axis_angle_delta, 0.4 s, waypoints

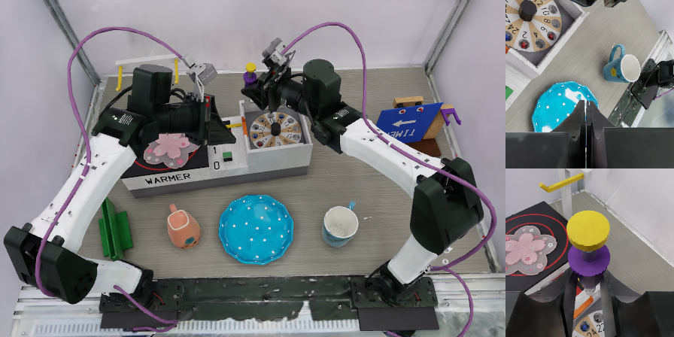R 402 26 309, 59 81 -6, 81 -59 5, 20. L 274 73 297, 34 -82 -46, -64 -56 53, 0. Camera -193 7 938, 51 2 -86, -1 -100 -3

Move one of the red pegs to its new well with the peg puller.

right position: 0.1 -0.3 -3.1; rotation: -0.57 0.77 -0.30 4.3; gripper: 0.0
left position: 0.7 -0.5 3.6; rotation: -0.47 -0.88 -0.11 7.7
